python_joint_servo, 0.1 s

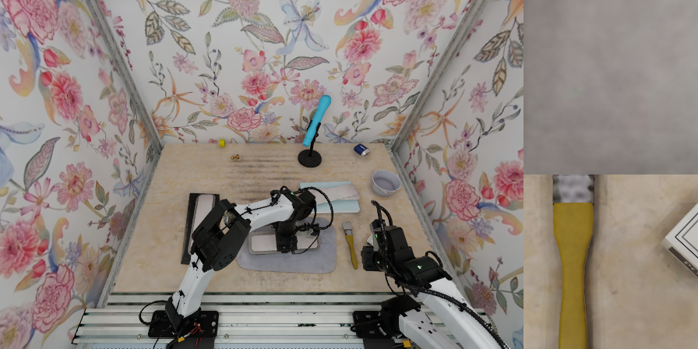R joints 17 38 26 -47 9 16, 186 -275 83, 53 -1 -85, -3 -100 0, 39. L joints -50 123 93 -61 0 36, 257 -4 26, -1 2 -100, -100 -7 1, 75. Camera -124 67 863, 64 1 -77, 0 -100 -1
right.servo_j([0.301, 0.668, 0.453, -0.828, 0.164, 0.283])
right.gripper.move(0.039)
left.servo_j([-0.871, 2.147, 1.616, -1.059, 0.002, 0.623])
left.gripper.move(0.075)

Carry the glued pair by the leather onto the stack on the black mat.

right.gripper.move(0.038)
left.servo_j([-0.870, 2.138, 1.632, -1.085, 0.001, 0.623])
left.gripper.move(0.070)
